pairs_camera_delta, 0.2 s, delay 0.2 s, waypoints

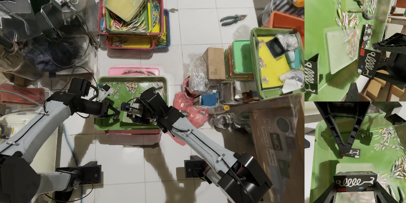R -91 45 644, -73 3 68, 14 -97 19, 58. L -162 53 640, 78 25 58, 62 -15 -77, 0. Camera 726, 3 -17 -98

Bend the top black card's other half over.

R: position x=-38 y=+4 z=+0 rotation rx=-0.7 ry=-2.6 rz=+1.3 grip=-3 | L: position x=-54 y=-26 z=-40 rotation rx=+4.7 ry=+1.1 rz=+0.2
